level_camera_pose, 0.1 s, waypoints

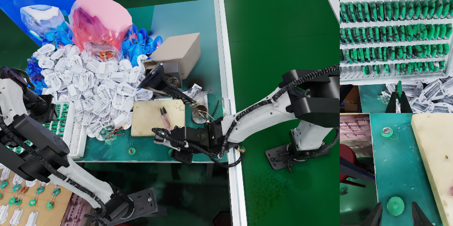R -104 717 222, -66 74 14, 22 1 98, 41. L -530 612 330, -11 99 5, -2 -5 100, 7. Camera 755, -14 88 46, 99 15 0
R474679305434574514522501598041 L368653333489599505498495600007

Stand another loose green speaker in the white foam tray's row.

R474679305434574514522501598042 L366660330487599500493499600002
